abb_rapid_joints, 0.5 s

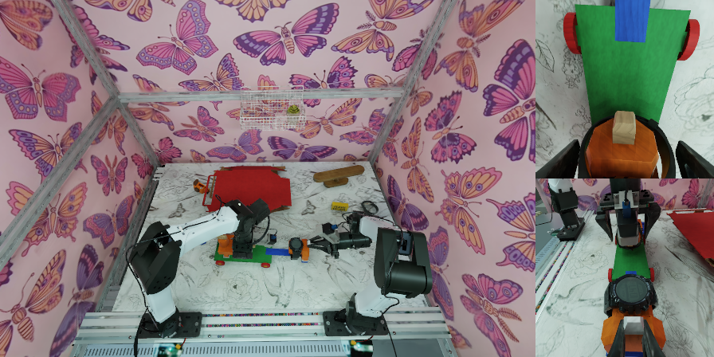R joints -9 94 45 -57 -71 -107, 230 -175 124, 5 95 -31, 100 -6 -1, 15. L joints -47 106 79 -63 -4 45, 241 65 86, 4 4 -100, -100 3 -4, 85. Camera -107 -27 906, 63 0 -77, -1 -100 -1
T_ROB_R: MoveAbsJ [-9.1,93.6,44.6,-56.7,-71.2,-107.0], vmax, fine, tool0;
T_ROB_R: g_MoveTo 15.1;
T_ROB_L: MoveAbsJ [-46.9,106.2,78.8,-63.0,-3.8,45.1], vmax, fine, tool0;
T_ROB_L: g_MoveTo 85.4;

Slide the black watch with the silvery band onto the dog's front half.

T_ROB_R: g_MoveTo 14.3;
T_ROB_L: MoveAbsJ [-47.5,104.2,89.3,-74.3,-3.8,44.5], vmax, fine, tool0;
T_ROB_L: g_MoveTo 86.3;
